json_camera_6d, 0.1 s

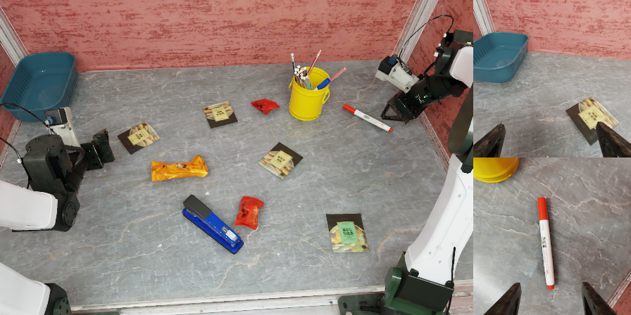R 395 -125 858, -25 19 95, 72 -62 31, 61. L -345 -47 764, -12 -60 79, 99 -16 4, 92. Camera 697, 0 -59 -81
{"right": {"position": [0.395, -0.125, 0.858], "rotation": [-0.650, -0.759, -0.023, 0.716, -0.623, 0.314], "gripper": 0.061}, "left": {"position": [-0.345, -0.047, 0.764], "rotation": [-0.101, -0.785, -0.612, 0.987, -0.156, 0.037], "gripper": 0.092}}

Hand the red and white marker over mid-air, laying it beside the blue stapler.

{"right": {"position": [0.395, -0.108, 0.855], "rotation": [-0.692, -0.721, 0.041, 0.666, -0.616, 0.420], "gripper": 0.060}, "left": {"position": [-0.345, -0.047, 0.764], "rotation": [-0.101, -0.785, -0.612, 0.987, -0.156, 0.037], "gripper": 0.092}}
